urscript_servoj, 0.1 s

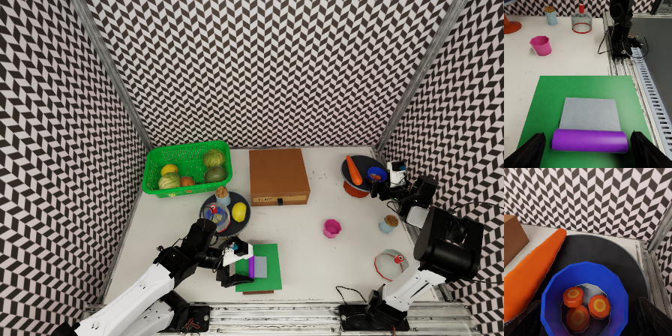R joints -29 100 48 27 -40 -17, 444 -424 138, 91 22 -35, 24 -97 0, 87. L joints -35 47 26 -25 45 35, 122 80 151, 1 -86 -50, -100 -2 2, 80. Camera -111 55 892, 63 1 -77, 0 -100 -2
servoj([-0.4998, 1.7415, 0.8363, 0.4631, -0.6989, -0.2967]) # right
rq_move(17) # right
servoj([-0.6103, 0.8251, 0.4613, -0.4276, 0.7776, 0.6144]) # left
rq_move(35) # left

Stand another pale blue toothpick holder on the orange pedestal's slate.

servoj([-0.5650, 1.5918, 0.7959, 0.3316, -0.7660, -0.3447]) # right
rq_move(16) # right
servoj([-0.5372, 0.7891, 0.5237, -0.5788, 0.8433, 0.7096]) # left
